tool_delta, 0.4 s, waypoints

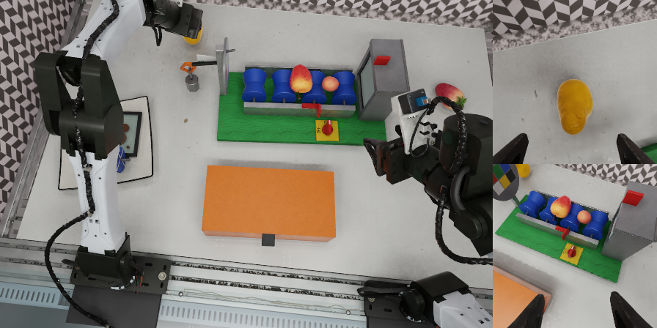R 259 590 263, -28 64 72, 93 0 36, 62. L -145 695 611, 19 83 52, 95 -1 -32, 79. Camera 799, 1 94 33, 100 -1 0

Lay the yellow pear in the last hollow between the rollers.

R512499496500504500501 L500502500500499501501
